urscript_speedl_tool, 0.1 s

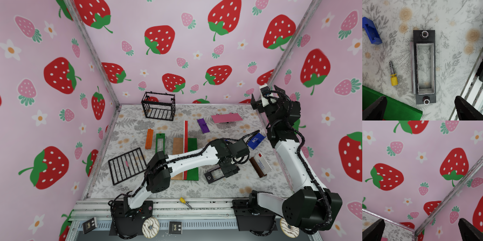R 393 456 540, -2 -10 100, 82 -57 -4, 92. L 230 722 294, 31 93 20, 34 9 -94, 85. Camera 878, 0 78 62, 100 0 0

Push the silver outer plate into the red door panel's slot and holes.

speedl(in_tool([0.000, 0.000, 0.000, 0.00, 0.00, 0.00]), a=5) # right
rq_move(0) # right
speedl(in_tool([-0.017, 0.024, 0.049, 0.05, -0.10, 0.02]), a=5) # left
rq_move(18) # left
